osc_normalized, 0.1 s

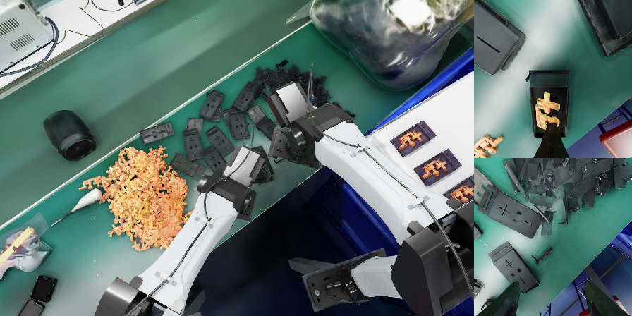R 318 -194 89, 14 -10 -99, -54 -84 1, 68. L 252 -20 35, 7 -5 -100, -53 -85 1, 1. Camera 152 -2 779, 27 -8 -96, -31 -95 0

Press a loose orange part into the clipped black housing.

[0.000, 0.000, 0.000, 0.000, 0.000, 0.000, -0.47, 0.004, 0.005, -0.012, 0.001, 0.003, -0.009, 0.96]
